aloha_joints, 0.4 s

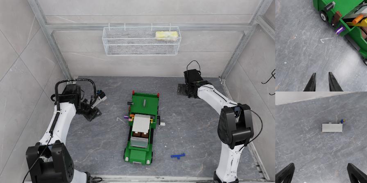R joints 12 115 93 -35 15 20, 508 -242 132, 56 -16 -81, -24 -97 3, 93. L joints 6 85 71 -57 25 49, 333 272 181, 34 -39 -85, -73 -68 2, 24. Camera -111 65 899, 63 0 -78, 0 -100 0
[0.112, 1.479, 1.244, -0.990, 0.438, 0.850, 0.26, 0.207, 2.015, 1.623, -0.607, 0.266, 0.351, 0.99]

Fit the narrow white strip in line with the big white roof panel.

[0.128, 1.476, 1.244, -0.959, 0.409, 0.815, 0.26, 0.085, 2.227, 1.827, -0.564, 0.172, 0.244, 1.00]
